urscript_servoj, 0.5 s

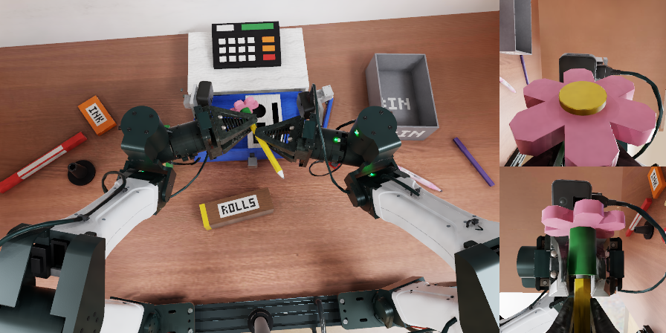R joints 15 87 35 50 -59 86, 315 -9 250, 26 96 -3, 2 -4 -100, 9. L joints -14 95 41 54 62 -90, 341 14 249, 24 -97 0, 0 0 100, 18. Camera 72 30 786, 32 -2 -95, -7 -100 0
servoj([0.2601, 1.5233, 0.6189, 0.8644, -1.0262, 1.5071]) # right
rq_move(230) # right
servoj([-0.2461, 1.6576, 0.7079, 0.9481, 1.0880, -1.5664]) # left
rq_move(207) # left

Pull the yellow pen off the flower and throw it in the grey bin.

servoj([0.2697, 1.4922, 0.5853, 0.8599, -1.1592, 1.4913]) # right
rq_move(255) # right
servoj([-0.2030, 1.6777, 0.7348, 0.9660, 0.9595, -1.5784]) # left
rq_move(255) # left
